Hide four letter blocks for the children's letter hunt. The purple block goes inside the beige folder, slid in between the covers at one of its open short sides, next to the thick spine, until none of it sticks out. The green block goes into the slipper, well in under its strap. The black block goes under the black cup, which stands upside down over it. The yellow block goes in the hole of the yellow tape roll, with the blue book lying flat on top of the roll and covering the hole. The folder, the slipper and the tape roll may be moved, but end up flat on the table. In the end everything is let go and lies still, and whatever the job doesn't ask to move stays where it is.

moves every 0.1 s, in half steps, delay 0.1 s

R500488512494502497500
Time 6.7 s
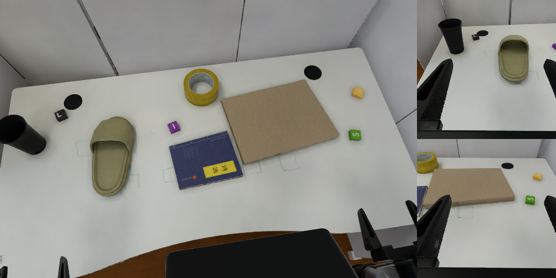C567 R581639269486511598599501514098 L416637246485508599599506514098

R501476524488504497500
R501470555479508493492
R504470577473510493492
R513492604463512491485
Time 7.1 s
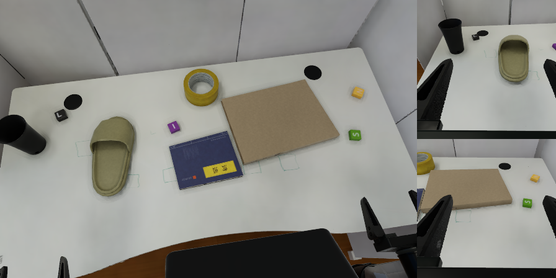C567 R581633275490517598599499510093 L416637246485508599599506514098

R515510621459510493489
R535540636456516494485
R538562646456512498490
R550594643456514500486
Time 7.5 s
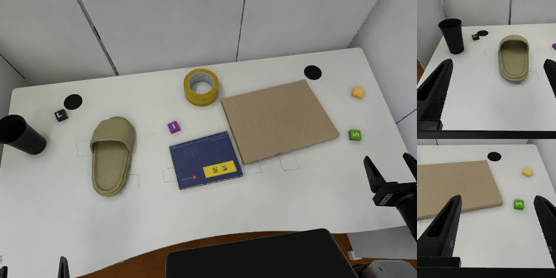C567 R584632295497536593600497504075 L416637246485508599599506514098

R557616638456514500491
R563640621457512503489
R567656605459512505492
R569668579463512505495
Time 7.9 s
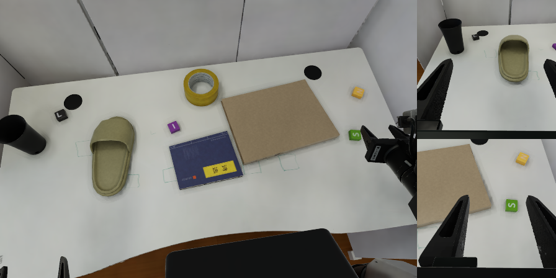C567 R593647316504553585600497497059 L416637246485508599599506514098

R565672561465510506500
R554658535471508506500
R542636517477506507500
R526596505483504504500
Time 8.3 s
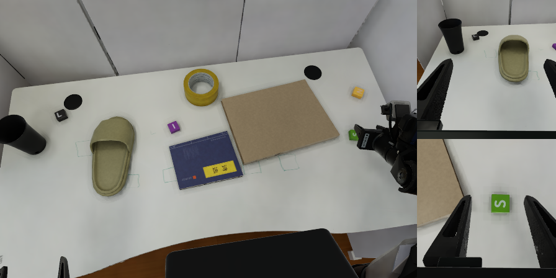C567 R605674327507567574600499491057 L416637246485508599599506514098

R516568502488504502500
R506532503
R504514502
hold
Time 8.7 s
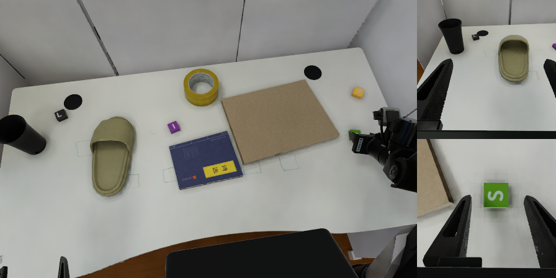C567 R607685327507572569599500490057 L416637246485508599599506514098

hold
R502496502
R502496502
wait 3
R501518506
R500538514
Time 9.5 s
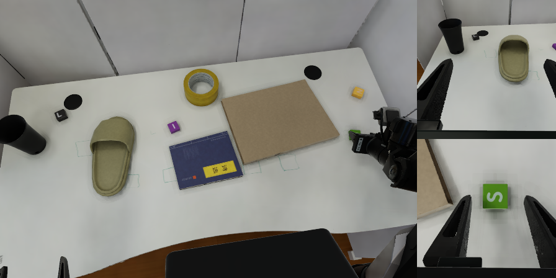C567 R607684328508571570599500489057 L416637246485508599599506514098

R499550508
R496550499
R495536495498498502488
R497526496498498502488
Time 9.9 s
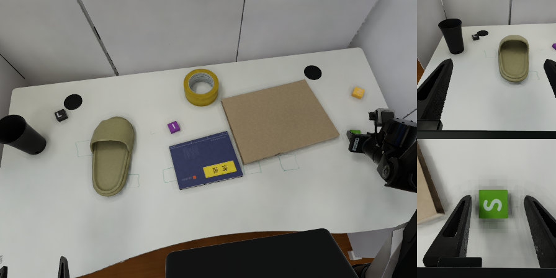C567 R608690330508570571599499489054 L416637246485508599599506514098

R497516496496498501460
R496508498498498502460
R496502498500498502468
R496502498500498500472
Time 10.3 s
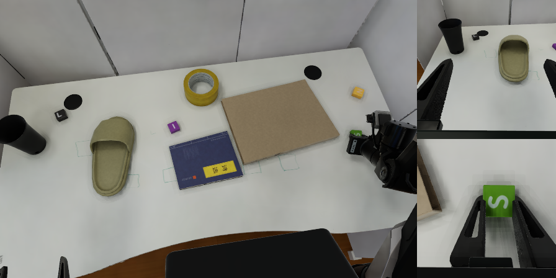C567 R608693330508571570599500489029 L416637246485508599599506514098

R496502498500500500472
R496502498500500500472
hold
hold
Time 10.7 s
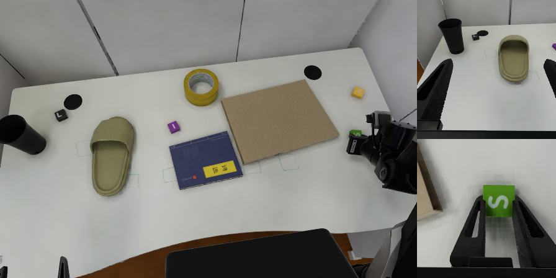C567 R608693330508570571599500490029 L416637246485508599599506514098

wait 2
R488480502498496500490
R475460505498494500490
R432444514500482500490
R400434526506472501490
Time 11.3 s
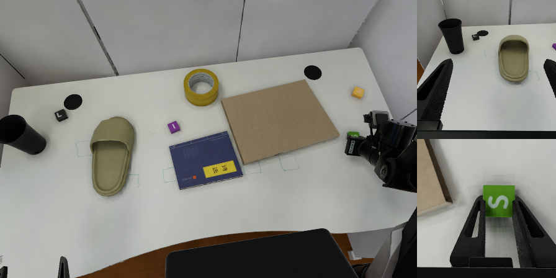C567 R604691328505574568600500493029 L416637246485508599599506514098

R371442528506466501490
R362454525506464501490
R353468518504462502490
R359476512502466500490
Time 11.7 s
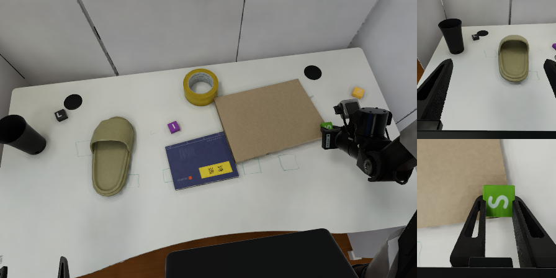C567 R579683332489573568599500516029 L416637246485508599599506514098

R358480508502468500490
R354484506502466502490
R357488502502466502490
R357490498502468500490
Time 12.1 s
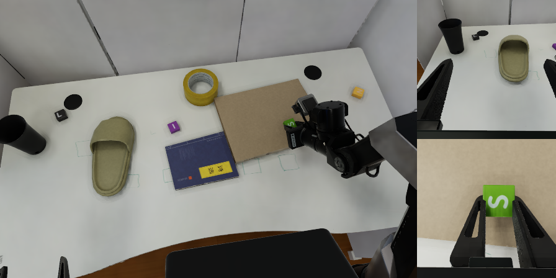C567 R551679333473572564592500538029 L416637246485508599599506514098

R356498490500468500490
R354498488500468502490
R359500484500468500490
R359502480500468500490
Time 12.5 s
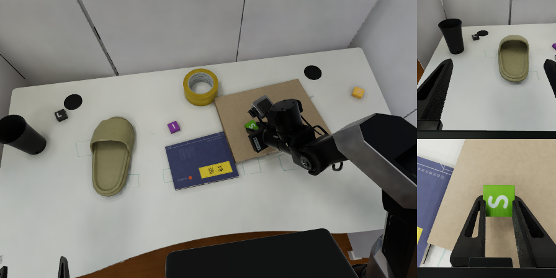C567 R523678331460572557582501557029 L416637246485508599599506514098

R358504474500468500490
R358508472500470500490
R359510466500470500490
R362514462500468500490
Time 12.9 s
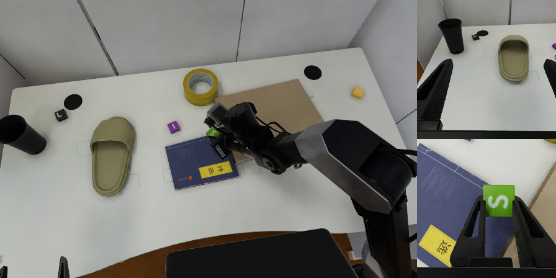C567 R496678326448571547568501573029 L416637246485508599599506514098

R364518457500468500490
R365522453500468500490
R371532449500470500490
R379540450500472500490
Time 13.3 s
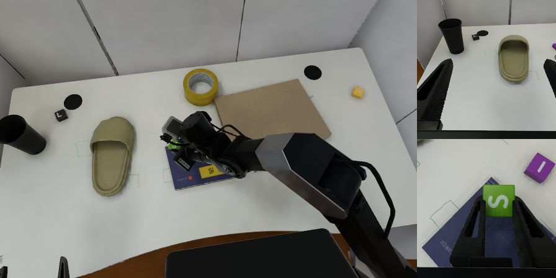C567 R469680317439571536551500586029 L416637246485508599599506514098

R416556463498478500490
R447566475498486500490
R479560489
R494548497
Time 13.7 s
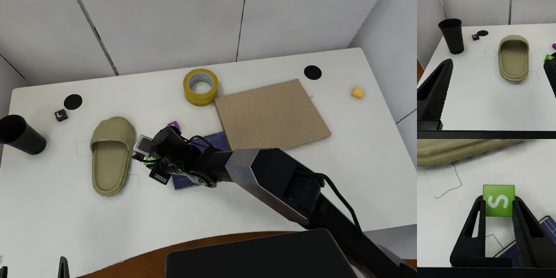C567 R454689310435571527539500592029 L416637246485508599599506514098

R500524500500500500518
R500506502500500500518
R500500502500500500515
hold
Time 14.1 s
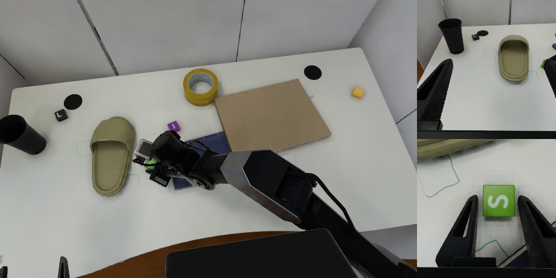C567 R453693310435571527539500592045 L416637246485508599599506514098

hold
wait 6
R502476498 L503488510494504499500
R506452497 L505478521490506499500
R541426509500508502500 L514468552480514497492
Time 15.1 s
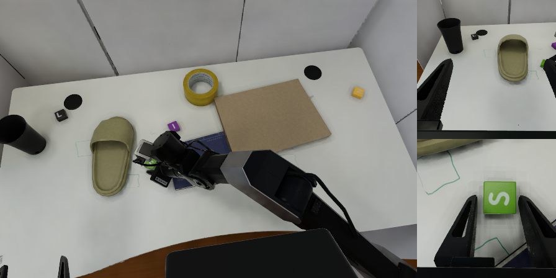C567 R454693310436572526538500592045 L416636247487509599599505513098

R572406523503516504500 L517466575470518498492
R605406533503524504500 L525484604460522497486
R620410537503530504500 L533498625456524498490
R627420530503530504505 L546528643454526500486
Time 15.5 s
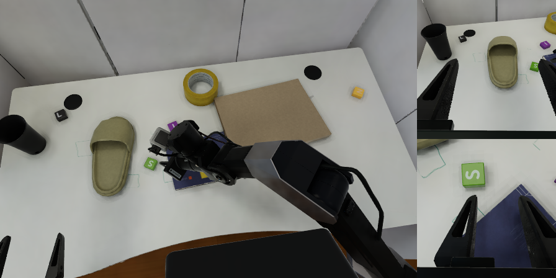C567 R469680313439572533548500588045 L419628259497521598600505502084

R628426526505530505505 L553548656454526500491
R632432521505530505505 L565580655453528502488
R635436517503530504500 L573602656453528504492
R638440509503532504500 L580630645453528504489
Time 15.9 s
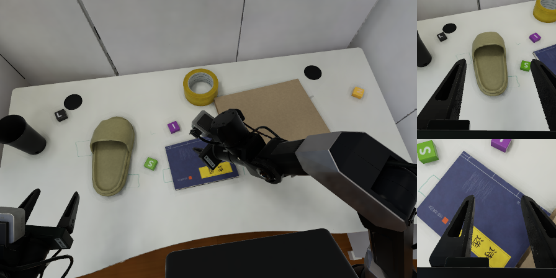C567 R494670318446571546565500576051 L426631279508538592599505489068

R636440505505532505500 L586648634455528504492
R637444499506530503500 L588668614455526504493
R637446497506532503500 L589682596457526507500
R638450489505534505506 L585688573461524507500
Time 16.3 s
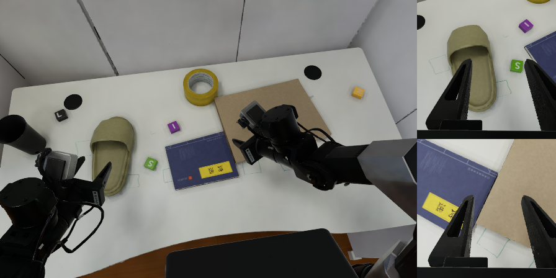C567 R520661319456570557579499561051 L436646298518553583597503476057

R639454483507534505506 L582690553463522507500
R640458479508534503506 L567674529469518506500
R638460475508534503500 L553650513473514505500
R635466469506534503500 L530608500481508506500
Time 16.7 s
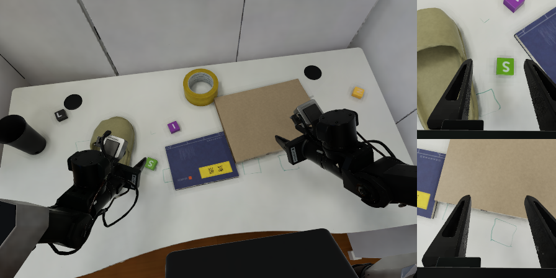C567 R547655316470568567591499542058 L449672307525566571594501465056

R634470463506534503500 L517570496490506503500
R615476464506532503500 L508534497496504501500
R599480468506528503500 L504516497
R568486476506520501500 L502506498
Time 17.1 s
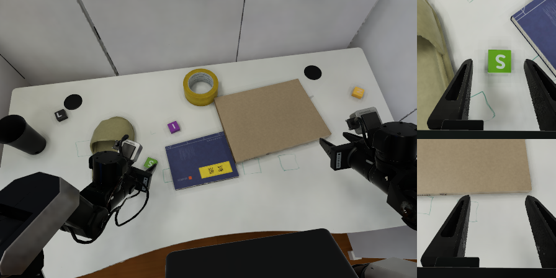C567 R571651311484566573598500521059 L452683308527570566593500462056

R549492482504514501500
R522494489502506500500
R511498495
hold
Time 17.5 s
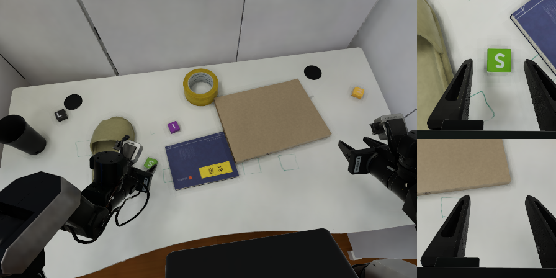C567 R579650308490565575599500513059 L452684308527571566593500462056

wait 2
L506522503
L511544507500504500500
L508560501
L502560496494502501500
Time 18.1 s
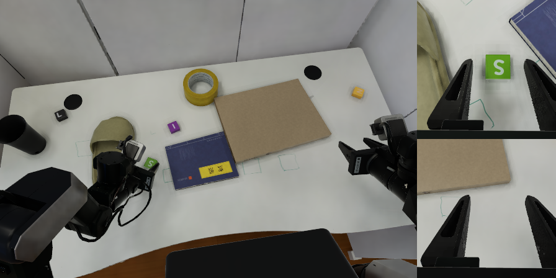C567 R579650308490565575599500513059 L453687309528569567592501461056

L501540494496500501488
L499528494496500501488
L499514496498500500460
L498504500498500500460
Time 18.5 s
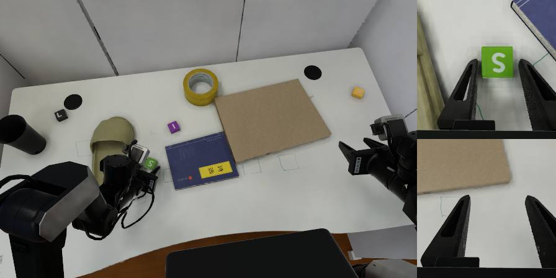C567 R579650307490565575599500513059 L454694309528570565592501460039

L498502498498500500468
L498502498500498500472
L498502498500498500472
L498502498498500500472
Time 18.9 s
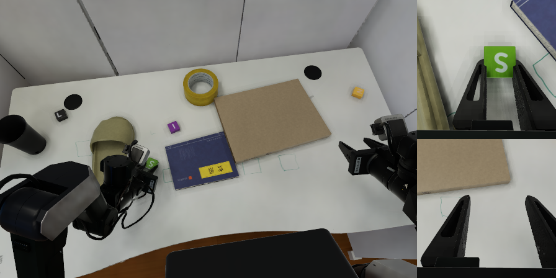C567 R579650308490565575599500513059 L454694309528570565592500460029

hold
hold
hold
hold
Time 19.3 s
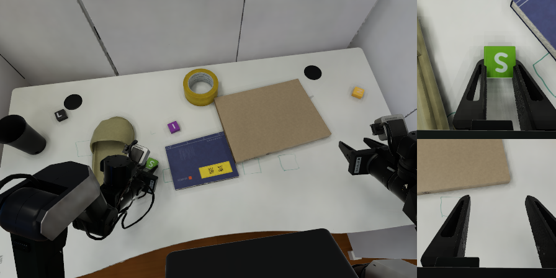C567 R579650308490565575599500513059 L454694309528570565592500460029

L494478501500498500490
L488454502502496500490
L456420511508486499490
L430392523517474496490
L398392527523464495490
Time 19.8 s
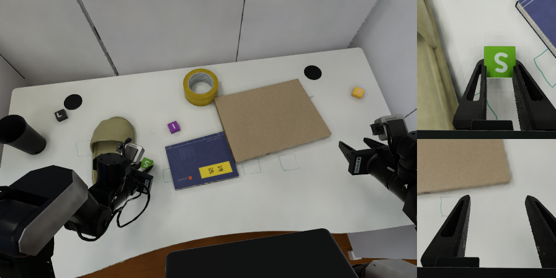C567 R579650308490565575599500513059 L449687308525571565593500464029

L382404527525460495490
L385448520521462497490
L400482513518466498490
L439514504510480499490
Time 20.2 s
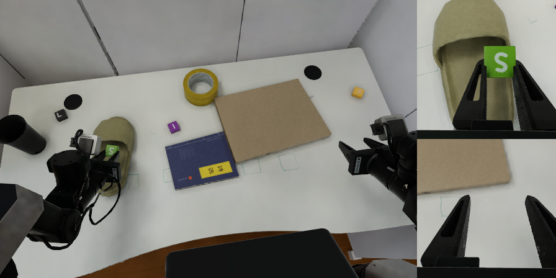C567 R579650308490565575599500513059 L429673312510560579599500488029

L470534498502490500490
L488526498
L496514498
hold
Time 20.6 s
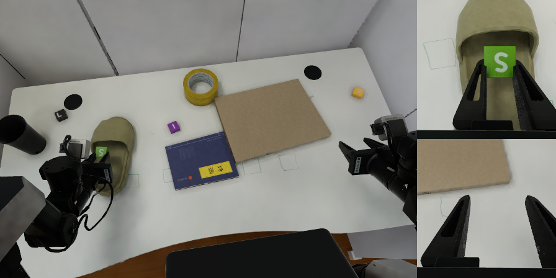C567 R579650308490565575599500513059 L424677312505559581600500494029

L498498504
L498496504
L498496504
L498496502
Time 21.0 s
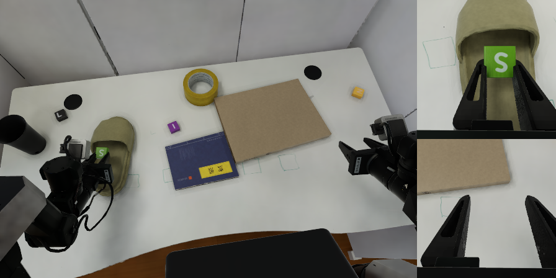C567 R579650308490565575599500513059 L424677312505559581600500494029

hold
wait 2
L503524508
L506548517
L510566530
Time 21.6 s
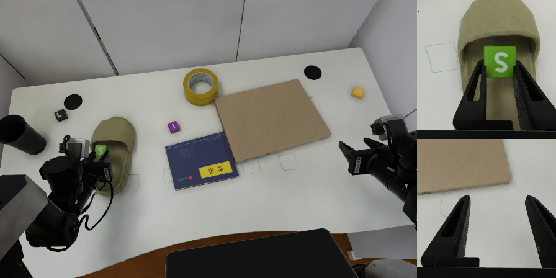C567 R579650308490565575599500513059 L423678314504557582600500495029

L511566540492498501490
L512542552
L511524554
L506512549
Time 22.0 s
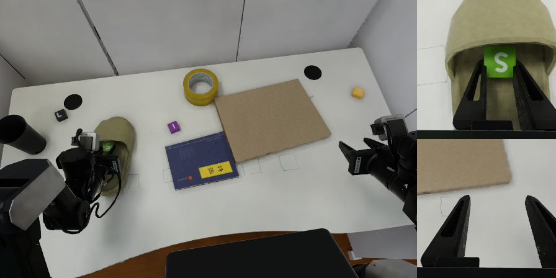C567 R579650308490565575599500513059 L424687322502559581600500497029

L505508543
L505508525500502500514
L505506509500502500513
L504504501500502500511
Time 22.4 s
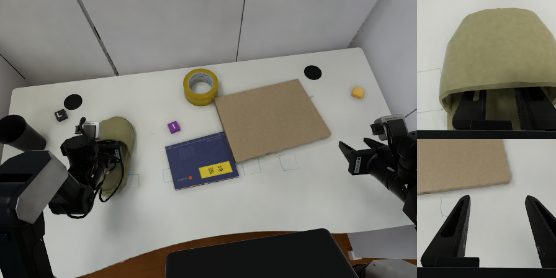C567 R579650308490565575599500513059 L424688329502559581600500497034

L504502501
hold
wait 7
R513502524498506502500 L499494474
R524506547496512501500 L499490447
